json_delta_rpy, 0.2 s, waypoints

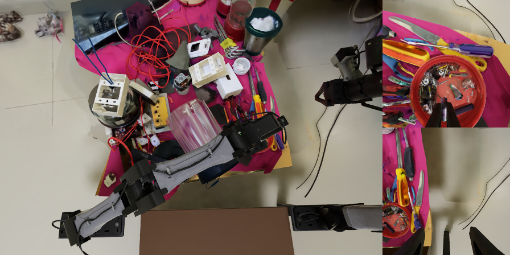R 367 -365 188, 29 2 -96, 8 -100 0, 59. L 277 -174 61, 25 -49 -83, -92 -40 -4, 8. Camera 113 63 730, 29 -2 -96, -3 -100 1

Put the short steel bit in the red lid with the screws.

{"right": {"position": {"x": -0.1, "y": 0.0, "z": 0.0}, "grip": 0.65}, "left": {"position": {"x": 0.0, "y": -2.7, "z": -13.8}, "rotation": {"roll": 1.0, "pitch": 0.8, "yaw": -0.5}, "grip": 0.03}}
